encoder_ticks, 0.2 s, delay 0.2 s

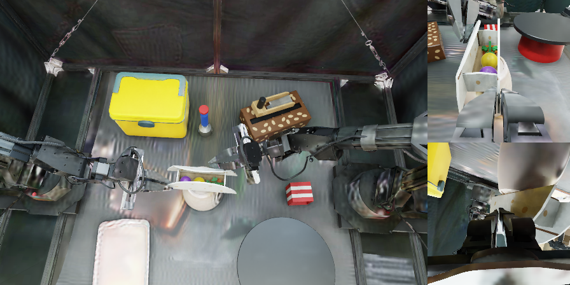R joints -17 -1 44 -58 -33 23, 41 -9 157, -20 90 -38, -91 -32 -27, 0. L joints -4 -15 67 -7 -28 3, -21 103 136, -3 -91 -40, -100 2 3, 3. Camera -189 -24 871, 37 2 -93, 6 -100 0
1852,2042,2543,1393,1670,2310,0,1998,1876,2805,1969,1729,2085,3

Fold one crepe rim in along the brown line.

1981,1988,2468,1609,2049,2192,0,1998,1876,2805,1969,1729,2085,0
